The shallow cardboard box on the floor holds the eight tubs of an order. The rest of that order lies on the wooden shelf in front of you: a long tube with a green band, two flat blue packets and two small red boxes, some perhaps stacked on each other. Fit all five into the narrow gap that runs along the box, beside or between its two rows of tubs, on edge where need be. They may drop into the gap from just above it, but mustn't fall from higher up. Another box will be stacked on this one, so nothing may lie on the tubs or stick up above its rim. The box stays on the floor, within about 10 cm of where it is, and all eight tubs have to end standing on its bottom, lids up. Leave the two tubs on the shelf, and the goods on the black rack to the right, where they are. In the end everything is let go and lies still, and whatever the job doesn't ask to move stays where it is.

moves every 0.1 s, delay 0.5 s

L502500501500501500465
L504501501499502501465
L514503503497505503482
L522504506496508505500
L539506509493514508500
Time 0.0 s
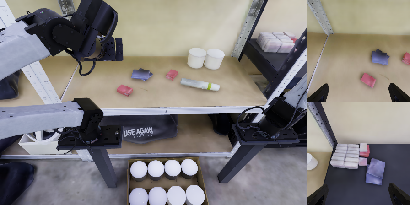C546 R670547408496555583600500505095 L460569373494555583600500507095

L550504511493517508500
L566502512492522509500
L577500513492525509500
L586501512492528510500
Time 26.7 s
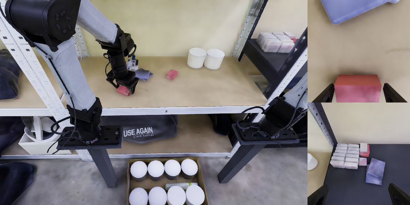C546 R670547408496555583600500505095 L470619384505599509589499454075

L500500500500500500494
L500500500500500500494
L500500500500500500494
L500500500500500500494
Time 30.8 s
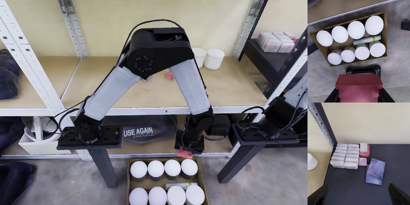C546 R670547408496555583600500505095 L537656327496600500598504483054

L536558499506489491500
L531552495508490492500
L521540495509491494500
L515531493509493495500
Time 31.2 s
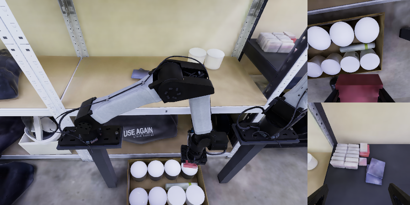C546 R670547408496555583600500505095 L548682327503600500600497492054

L509519496507495497500
L508511499506496497500
L507505500505498498500
L507502499504499498500
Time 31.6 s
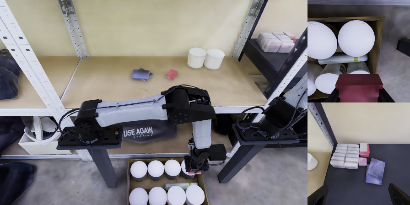C546 R670547408496555583600500505095 L556702327509599506600491503054

L505501498503500499500
L504501497
L503502497
L503502497
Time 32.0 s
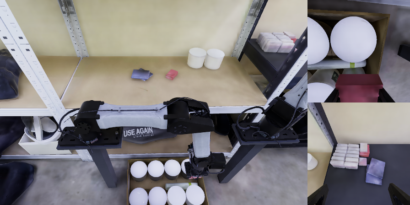C546 R670547408496555583600500505095 L557707327511599511599488508054

L501502497
L499501498
L498501499
L498501501
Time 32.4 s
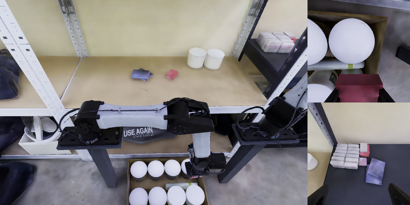C546 R670547408496555583600500505095 L558707327512599512599487509054

L497500501
L497500500
L497500500
L497500500
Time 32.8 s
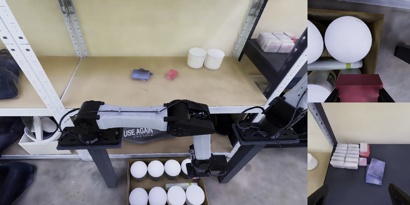C546 R670547408496555583600500505095 L559707326513598513599486507054

L498500500
hold
hold
hold
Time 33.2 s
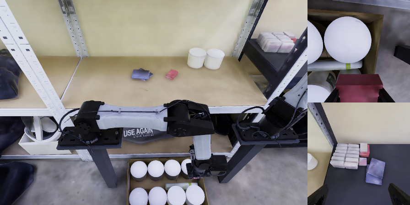C546 R670547408496555583600500505095 L559707326512598513599487507054

hold
L500502498
L500504497
L500509495500501500500
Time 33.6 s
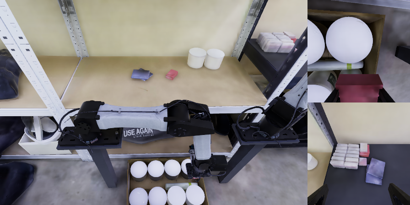C546 R670547408496555583600500505095 L558707326512598513599487507054

L500513493
L500520493
L500524495
L501526498
L500527500
L501522500
L502518500
L502511500
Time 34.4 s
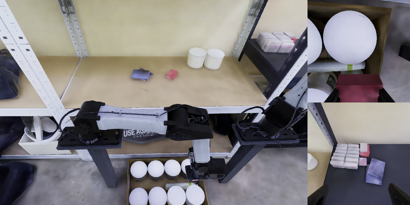C546 R670547408496555583600500505095 L558713324512598513599487506054

L503507500
L502503500
L502502500
hold
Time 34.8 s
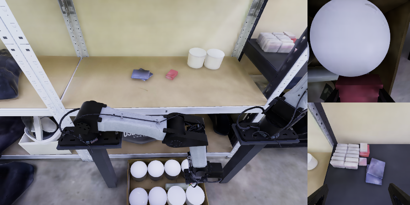C546 R670547408496555583600500505095 L557721324511598513599488506054

hold
hold
hold
L501500500500500499518
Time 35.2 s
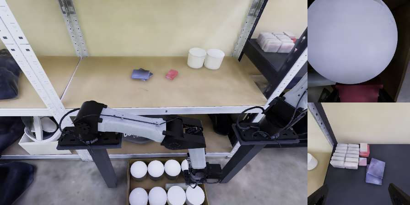C546 R670547408496555583600500505095 L558723324511598513599488506054

L501500500500500500518
L500500500500500500511
hold
hold
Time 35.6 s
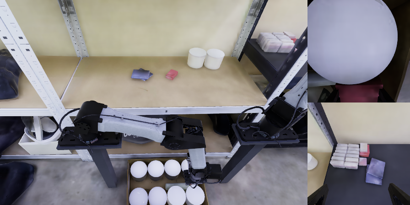C546 R670547408496555583600500505095 L558723324512598513599487506054

hold
L500498500
L500496500
L500488500
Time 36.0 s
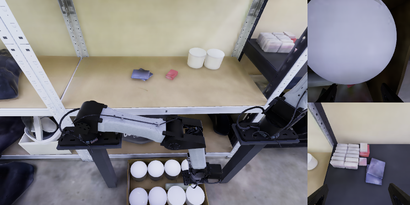C546 R670547408496555583600500505095 L558723324512598513599487506071

L500480500
L502462500499503499500
L517440500498505496500
L531416505495514492519
L539404509492523490519
L528400511492529491510
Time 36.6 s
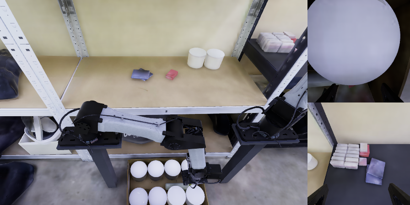C546 R670547408496555583600500505095 L553725325508599514599491506071

L516402512493532492500
L506405505495534495500
L505405498496535495500
L508403495496535496500
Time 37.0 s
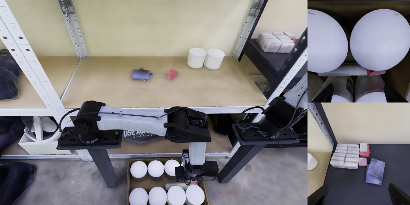C546 R670547408496555583600500505095 L549708325504599512600497498089

L507402496497534498500
L505403501498533500500
L500405505498532501500
L496407511498531503500
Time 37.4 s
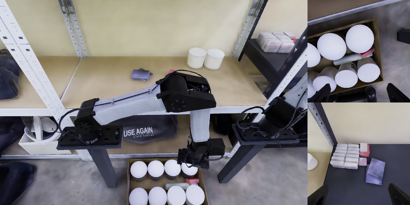C546 R670547408496555583600500505095 L549681329509599506595493471089

L498406515498531502500
L502403520498532500500
L501402524498533499500
L498408533498535498500
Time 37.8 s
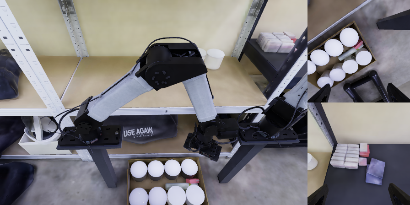C546 R670547408496555583600500505095 L553653330513599503582491444089

L495414541497536498500
L490433555497537498500
L488449565496539497500
L483468570496539496500
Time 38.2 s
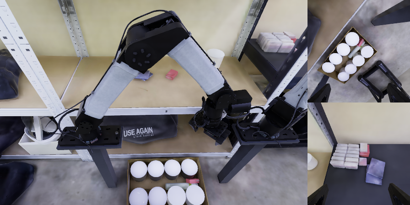C546 R670547408496555583600500505095 L555628337511599502565494424089

L480485571496539496500
L475498567496539495500
L472500564496539493500
L469495562497538489500
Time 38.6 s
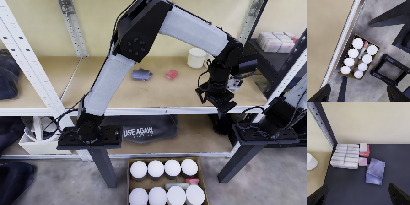C546 R670547408496555583600500505095 L556606357513599499541494409089

L469491562499538485500
L466493558499538483500
L465498554499538482500
L469505542499536482500
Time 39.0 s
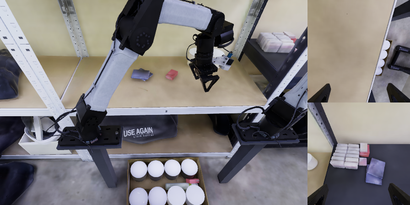C546 R670547408496555583600500505095 L547605385514599494513492401089

L474510532498535482500
L488508514498531483500
L499504504498527484500
L505499495497520486500
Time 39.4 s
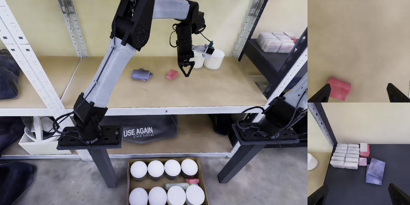C546 R670547408496555583600500505095 L534604409521597490484494402089

L509494494498515488500
L509493494497510490500
L507492495497506491500
L506493495497504492500
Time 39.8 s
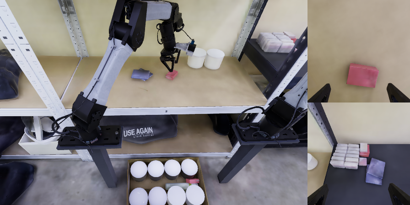C546 R670547408496555583600500505095 L524611421527595483459496409089

L506494494496503493500
L505494494496502493500
L504494495497501494500
L503495497497501496500
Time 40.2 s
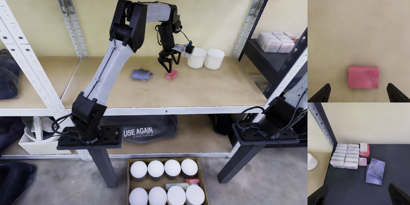C546 R670547408496555583600500505095 L526611421529594481449498414089

L501497498498500497500
L500498499
hold
hold
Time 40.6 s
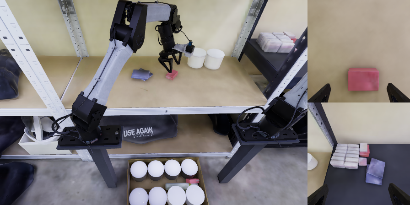C546 R670547408496555583600500505095 L527610420532592479447499415089

hold
hold
L498500500
L498500500
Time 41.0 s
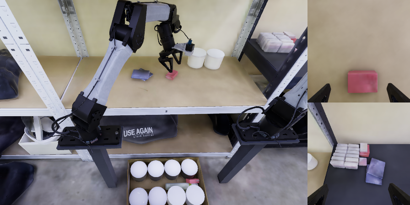C546 R670547408496555583600500505095 L527610419535591477447499415089

L496501499501499501500
L495501500
L495504501503498500500
L496502505505498498500
L499501509507498497500
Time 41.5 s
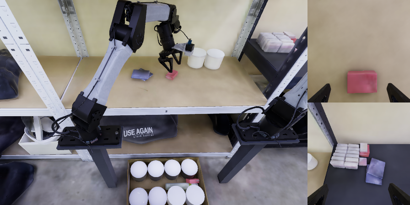C546 R670547408496555583600500505095 L527610418534591476447497415089

L503500512508498496500
L505498512509498496500
L505501511508499497500
L505502510507499498500
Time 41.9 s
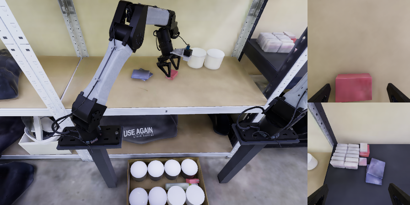C546 R670547408496555583600500505095 L524617415531590471448491415089

L505503510506499498500
L503502509505499499500
L502502508505499500500
L502502507505499500500
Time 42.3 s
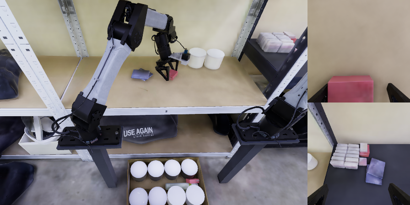C546 R670547408496555583600500505095 L523620415533590473448493415089

L501501506504499501500
L501501506504499501500
L501501506504499501500
L501501506504499501500
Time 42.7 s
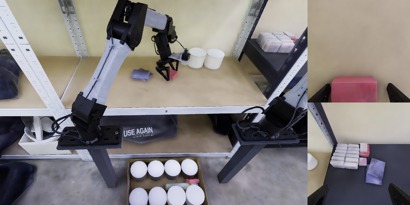C546 R670547408496555583600500505095 L524620416535590474448496415089

L500501505503499501500
L499501504503499501500
L499501503
L499500503
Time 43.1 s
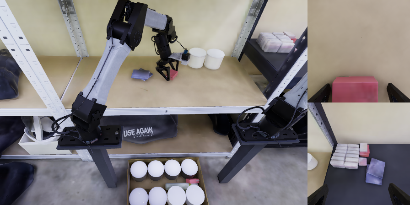C546 R670547408496555583600500505095 L525620417535590475448497415089

L499500503
L499500502
L499500502501499502495
L499500502501499502495
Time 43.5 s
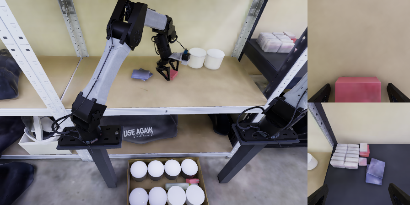C546 R670547408496555583600500505095 L525621417536590476448498415089

L499500501501499502494
L498500499500500502494
L498500499500500502494
L497500498499500502494
L497499497499500502494
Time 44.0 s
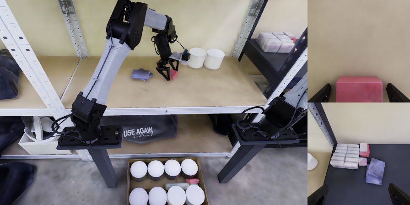C546 R670547408496555583600500505095 L525621418536590478448499414085

L497499497498500501494
L498499496498500501494
L498499495498500501494
L498499495498500501494
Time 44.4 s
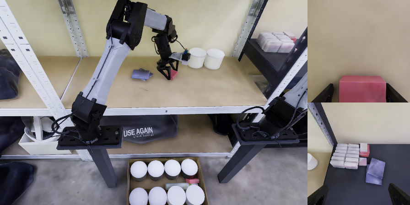C546 R670547408496555583600500505095 L525621419536591479449501414077

L498499495498500501494
L498499495498500501494
L498499495498501500494
L498499496498501500494
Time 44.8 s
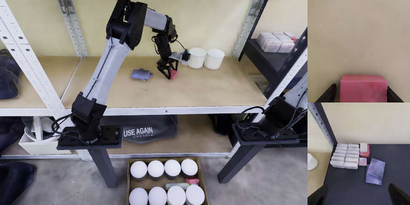C546 R670547408496555583600500505095 L525621419536591480449501414069

L499499496498501500494
L500499495498501500494
L500499495498501500495
L499499496498501500495
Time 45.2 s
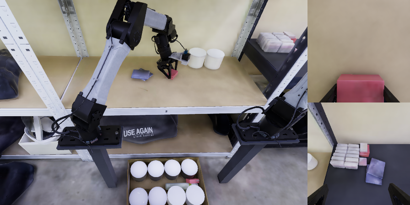C546 R670547408496555583600500505095 L525621419535592480450501414061

L499497496498501500507
L499495496
L500486496
L501477499
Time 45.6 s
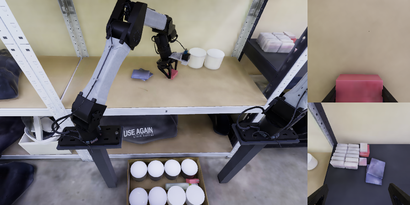C546 R670547408496555583600500505095 L525621419535592480450501414059

L507463497502503498500
L513451496505506497500
L524450476506511497500
L534451456506516498500
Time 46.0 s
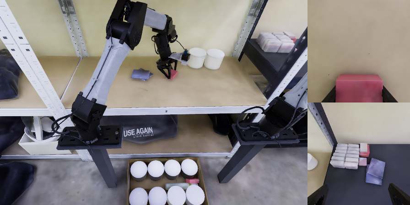C546 R670547408496555583600500505095 L523621417533592477449496414059

L541459437505519498500
L543469428503519499500
L538482427501517500500
L536490430501514500500
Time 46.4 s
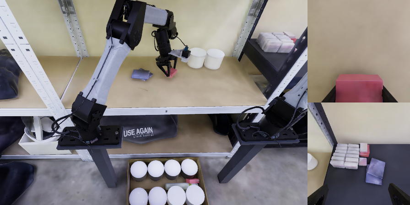C546 R670547408496555583600500505095 L523613414529592473448492415059

L532494431501513500500
L532494430502512498500
L530499430503512496500
L529505430504511494500
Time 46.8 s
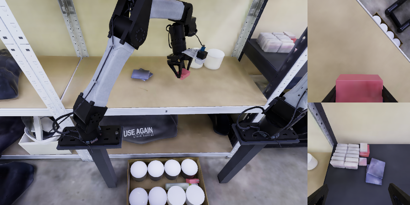C546 R670547408496555583600500505095 L536603390519593468430490429059

L528523440504511492500
L528539449504511490500
L526555461504510489500
L526565468503510488500
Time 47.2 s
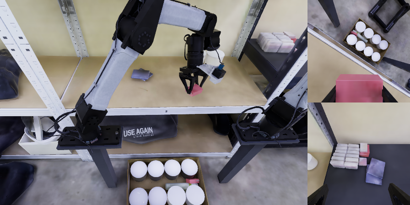C546 R670547408496555583600500505095 L542605364505593462420481443059

L526573474503509487500
L525582475502510487500
L519590480501509488500
L517592484500509487500
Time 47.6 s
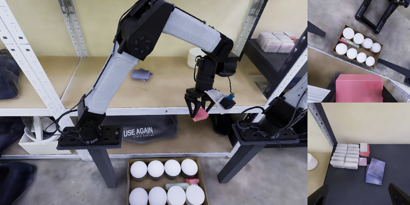C546 R670547408496555583600500505095 L543616342495592462413477457059

L515591489499510486500
L514590490499511484500
L511589489498512484500
L508588487496513483500
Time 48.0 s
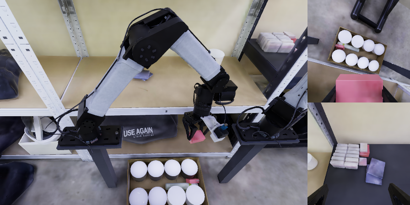C546 R670547408496555583600500505095 L542638333492593463409479465059

L507585487496513483500
L506582487495513482500
L511573488495512481500
L519564489495511480500
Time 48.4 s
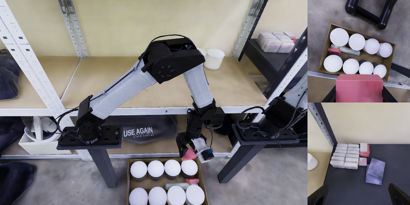C546 R670547408496555583600500505095 L538665330491593463406480473059

L524549491495509480500
L525539492495508481500
L523526492496506484500
L520518492496505487500
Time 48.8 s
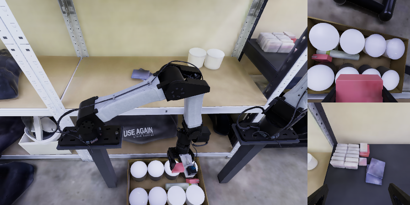C546 R670547408496555583600500505095 L530692327489592462403481483059

L518511493496504489500
L516508492496503490500
L514508492496503491500
L512508492496503491500
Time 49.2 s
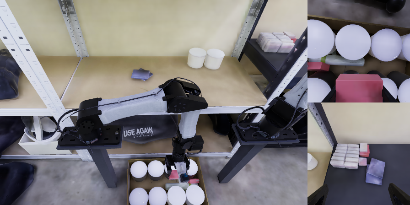C546 R670547408496555583600500505095 L531705327495592461401490489059

L512507492496503491500
L511507492496502492500
L510506493497502493500
L509504495498501494500
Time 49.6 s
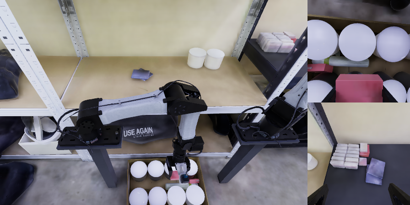C546 R670547408496555583600500505095 L533706327497592461401492490059

L509501498499501495500
L507499500
L503500501
hold
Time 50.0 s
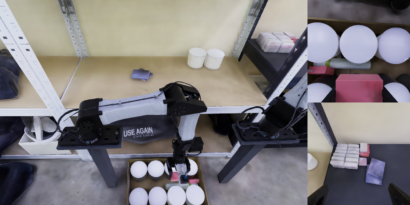C546 R670547408496555583600500505095 L534707325499591459400495492059

hold
hold
hold
hold
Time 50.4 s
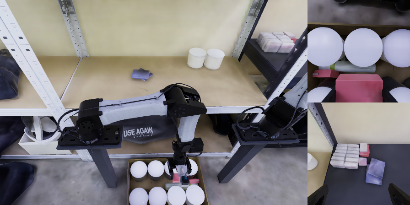C546 R670547408496555583600500505095 L536708325503591458400500493059

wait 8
L499502502
L498504502
L498509503501500502500
L498514504502501502500
L498521504
L496526504
L494529505
L493530505502499502500
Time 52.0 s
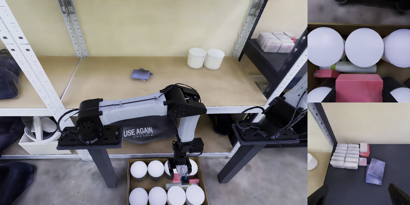C546 R670547408496555583600500505095 L536709325503591458400500493059

L494525505502499502500
L496521506
L497521506503500501500
L495521505504500500500
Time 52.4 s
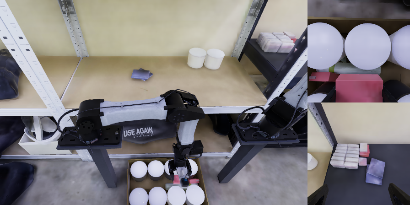C546 R670547408496555583600500505095 L537716325503591458400501494059

L496516506504500499500
L499507505503500499500
L506501505503500498500
L508500506503500497500
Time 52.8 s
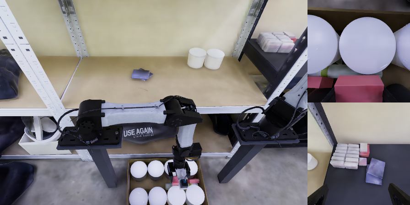C546 R670547408496555583600500505095 L537721325501590456400498493060

L508500506503500498500
L508500505503500498500
L507500505502500498500
L505500503
